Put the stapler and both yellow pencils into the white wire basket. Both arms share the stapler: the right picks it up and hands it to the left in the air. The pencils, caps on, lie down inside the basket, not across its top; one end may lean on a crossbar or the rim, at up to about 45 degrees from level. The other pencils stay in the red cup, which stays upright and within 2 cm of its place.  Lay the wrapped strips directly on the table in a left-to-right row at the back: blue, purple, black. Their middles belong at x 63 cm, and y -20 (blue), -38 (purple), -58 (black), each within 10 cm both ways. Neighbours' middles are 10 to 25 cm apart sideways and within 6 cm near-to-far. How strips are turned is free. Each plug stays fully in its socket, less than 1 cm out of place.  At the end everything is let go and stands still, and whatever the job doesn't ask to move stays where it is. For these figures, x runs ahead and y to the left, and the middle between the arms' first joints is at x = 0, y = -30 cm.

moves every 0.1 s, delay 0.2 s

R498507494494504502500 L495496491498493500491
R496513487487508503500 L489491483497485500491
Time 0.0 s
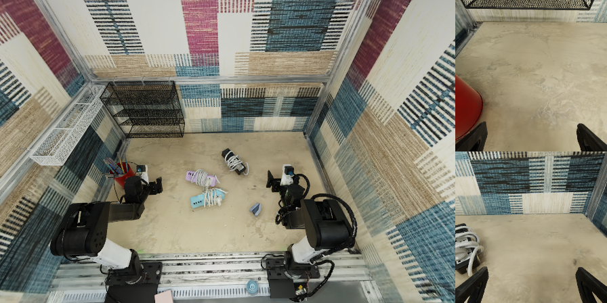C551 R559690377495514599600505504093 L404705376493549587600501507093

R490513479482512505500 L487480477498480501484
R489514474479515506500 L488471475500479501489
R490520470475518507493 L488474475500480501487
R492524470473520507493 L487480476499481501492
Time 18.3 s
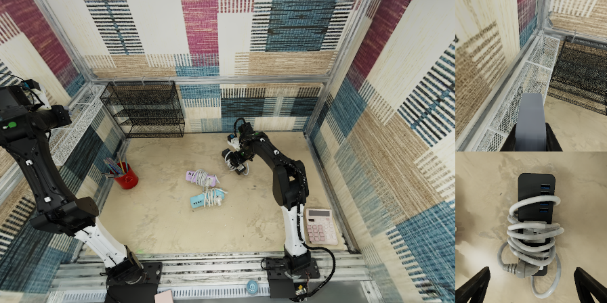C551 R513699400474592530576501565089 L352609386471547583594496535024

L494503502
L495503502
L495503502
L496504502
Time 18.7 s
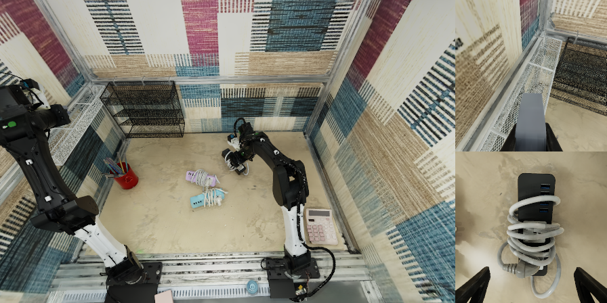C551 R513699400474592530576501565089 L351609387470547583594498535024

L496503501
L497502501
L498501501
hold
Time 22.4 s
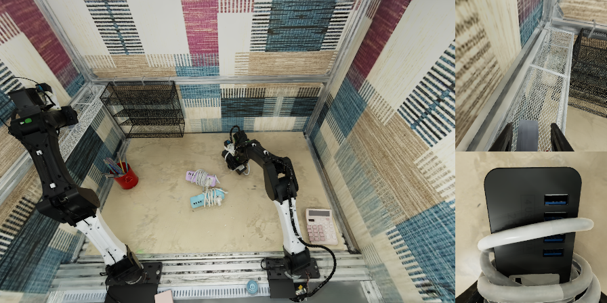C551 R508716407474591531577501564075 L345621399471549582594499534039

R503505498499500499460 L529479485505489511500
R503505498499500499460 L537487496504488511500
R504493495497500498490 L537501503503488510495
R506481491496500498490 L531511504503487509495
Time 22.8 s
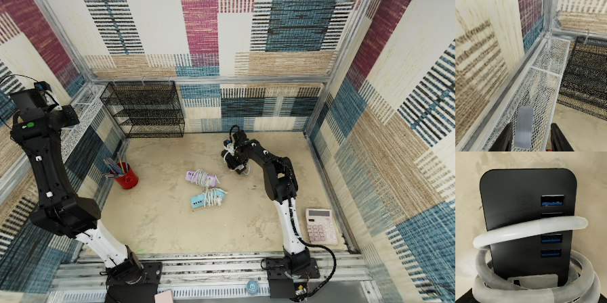C551 R507716407474591531577501564072 L352614393462543582592506540039

R514470496497502498490 L520521501503488508495
R520459504500504500490 L513523499504489507500
R515457509503503502490 L505512497505491506500
R522462515505505503490 L501513497507493505500
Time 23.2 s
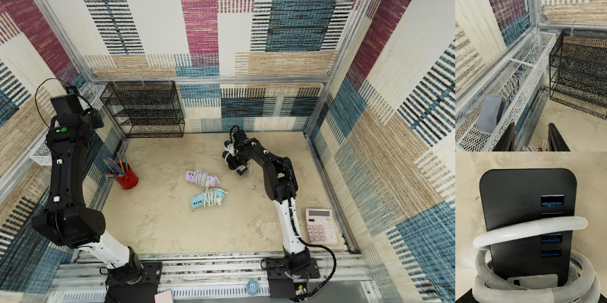C551 R510715405477594527578501563072 L365621396453540579588515545034

R528469516504505503490 L500517497508495505500
R532474516504506503490 L501528495507496504500
R534475519504506503490 L502531497507497504500
R533478520505506503490 L502530499507497505495
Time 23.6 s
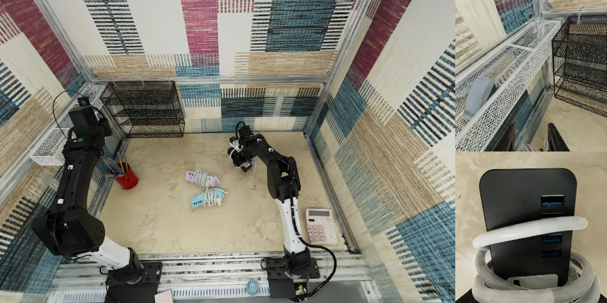C551 R518712408480594528582501558072 L366631395447536577585518550034

R531480520504505503490 L502528499508498505495
R531482518504505503490 L502526499509498505500
R532483518503505502490 L502525498509499506500
R533483517503505502490 L503525498509499506500
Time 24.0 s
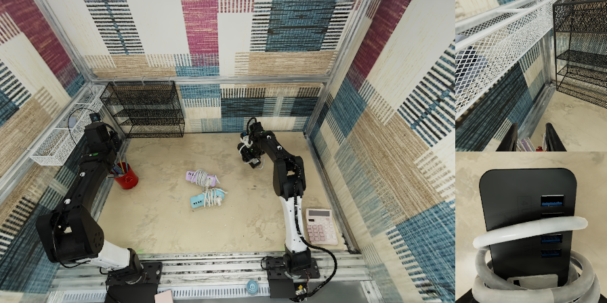C551 R530710413482594531587500550072 L367647394444534576583519552029

R534481518503505502490 L504525498509500506500
R534483519504505503490 L504525499509500506495
R533484521505505503490 L504528500508500506495
R524494521505504503490 L504532501507500505500
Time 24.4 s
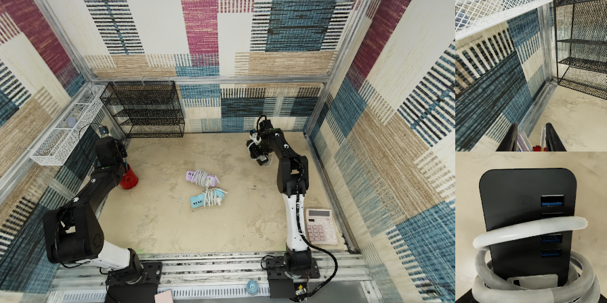C551 R542711419486594532591500542072 L368659392443528577582520554028

R514500519505502503490 L504535502505500505500
R505501515505500502490 L504530501503500504500
R498497513505498502490 L503523501502500503500
R494490513506498503490 L503518500
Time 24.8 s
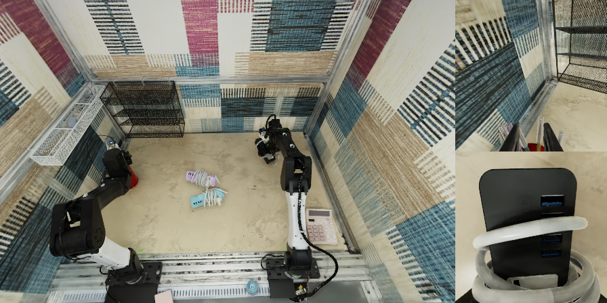C551 R553715423488594533594500535072 L369670391442521579581520555025

R494492512506498502490 L503518500499500502500
R494494510505498502490 L503522499497500501500
R494495510505498502490 L503522499496501501500
R494496510505498502490 L503523499495501501500
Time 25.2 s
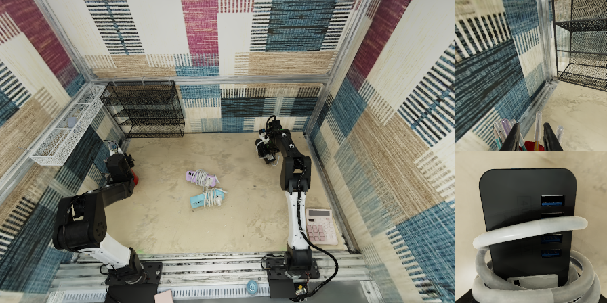C551 R553716424488594533594500534072 L369673391441517579581520556025

R494498510505498502490 L503523499495501501500
R494499510505498502490 L503523499495501500500
R494501510504498502490 L504524498495501500500
R494501510504498502490 L503521498495500500500
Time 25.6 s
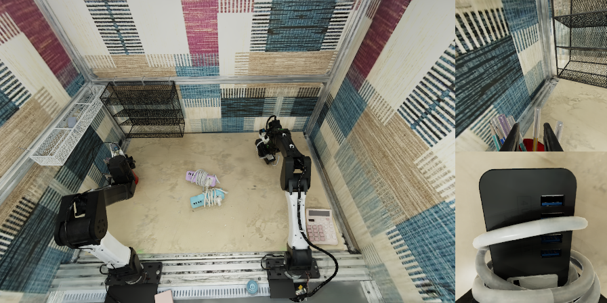C551 R553716424488594533594500534072 L369676391441517579581520555025

R493501510504498502490 L503518499495500500500
R494501510504498502490 L503516499495501500500
R494501509504498502490 L503515499496501500500
R494501509504498502490 L503515499496501500500
